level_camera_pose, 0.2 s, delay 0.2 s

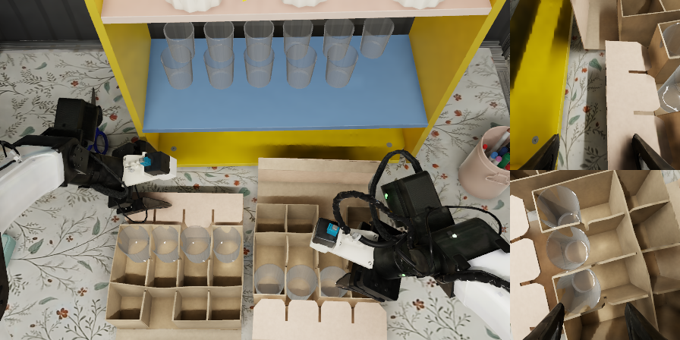R 146 765 222, -47 88 13, 29 1 96, 57. L -161 799 382, 74 66 13, 1 19 -98, 68. Camera 869, 0 89 46, 100 0 0
R537691306453588513529501596057 L460700345574566513501519402068

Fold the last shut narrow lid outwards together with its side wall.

L460698346574566514501521402057
